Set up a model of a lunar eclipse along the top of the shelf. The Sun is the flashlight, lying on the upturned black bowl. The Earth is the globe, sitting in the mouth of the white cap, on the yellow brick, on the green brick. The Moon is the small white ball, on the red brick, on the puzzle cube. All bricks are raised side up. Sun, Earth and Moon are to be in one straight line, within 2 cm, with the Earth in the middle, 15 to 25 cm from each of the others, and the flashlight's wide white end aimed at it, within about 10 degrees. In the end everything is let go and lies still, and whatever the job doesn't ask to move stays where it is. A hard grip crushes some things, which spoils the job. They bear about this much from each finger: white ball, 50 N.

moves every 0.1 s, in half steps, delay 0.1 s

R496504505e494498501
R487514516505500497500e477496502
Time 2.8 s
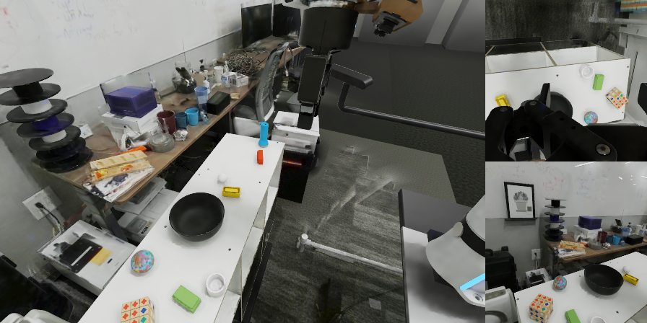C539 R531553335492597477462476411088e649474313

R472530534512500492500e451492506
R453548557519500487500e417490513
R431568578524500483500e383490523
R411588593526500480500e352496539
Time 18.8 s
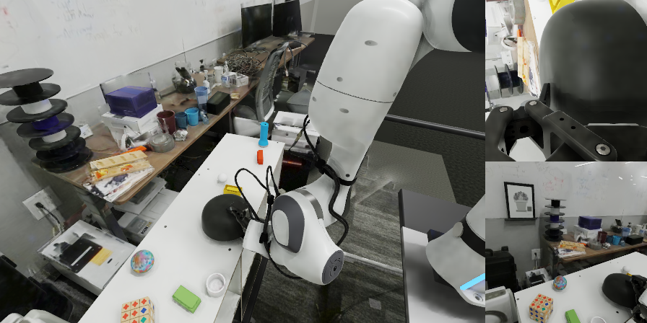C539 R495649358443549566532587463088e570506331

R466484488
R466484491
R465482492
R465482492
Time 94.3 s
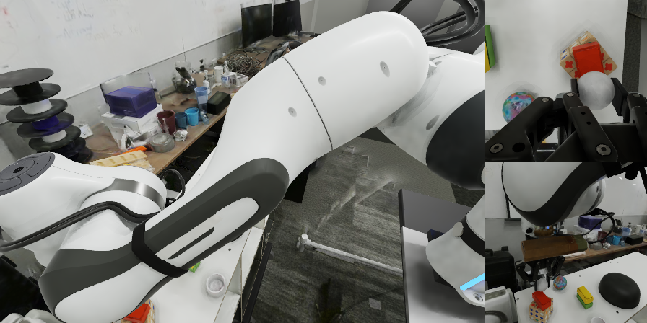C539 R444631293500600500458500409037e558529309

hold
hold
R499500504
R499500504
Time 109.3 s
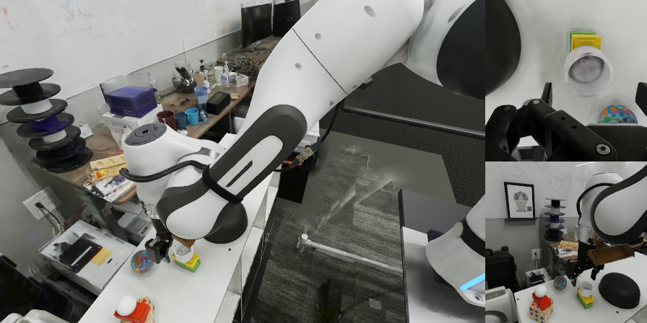C539 R460637328495600500458498409088e565512322

R442486489515502520500
R430500494518502522500
R445506501517502517500
R445516504516502515500
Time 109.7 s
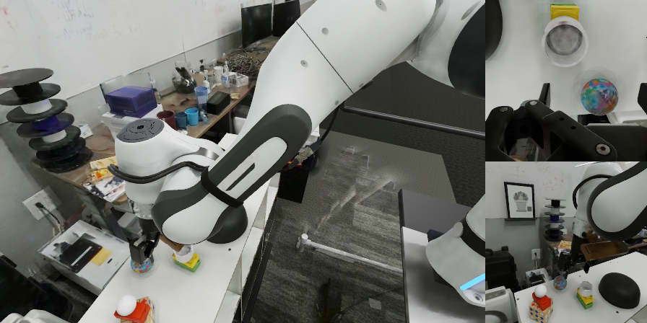C539 R452634325486599503458497409088e565512320

R448522507514502514500
R448522510514502514500
R455522507514502511500
R462518508514502509500
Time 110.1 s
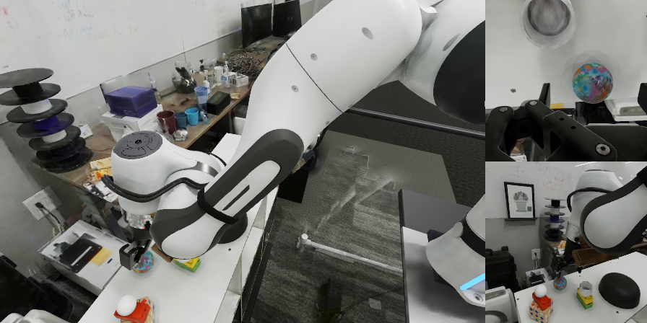C539 R445638325478597507458497409088e562518318

R467514506512502507500
R471510507512502507500
R474510507511500506500
R477510507511500506500
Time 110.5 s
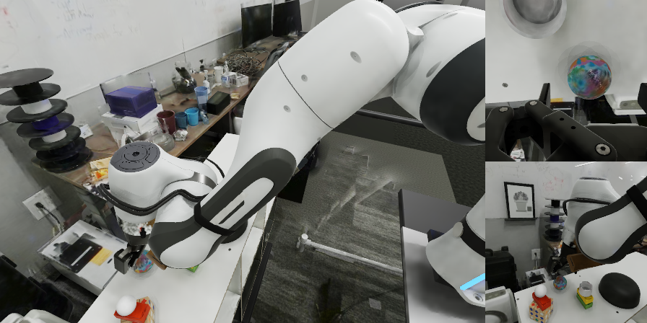C539 R441640324475596509458497409088e560521317

R478510508511500506500
R481508508511502506500
R485504506509502505500
R489500507509502502500
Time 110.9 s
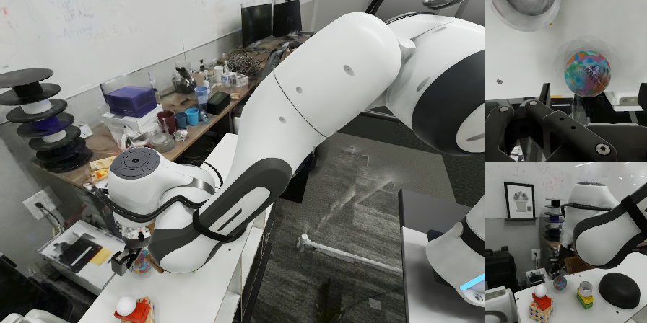C539 R439642324473596509458497409088e559524316

R492498506509500502500
R495496509509500502500
R497496507509502502500
R497496507507502501500
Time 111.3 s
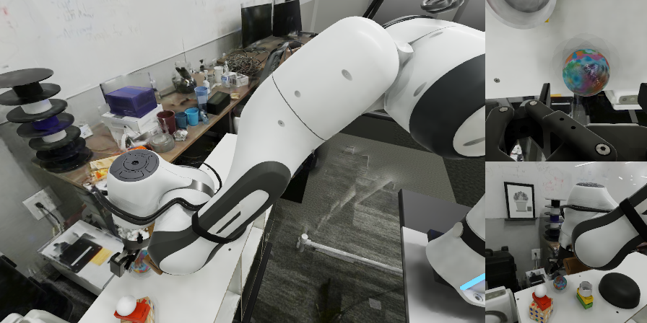C539 R438642325472596510458498409088e559524316

R498498506507500501500
hold
hold
hold
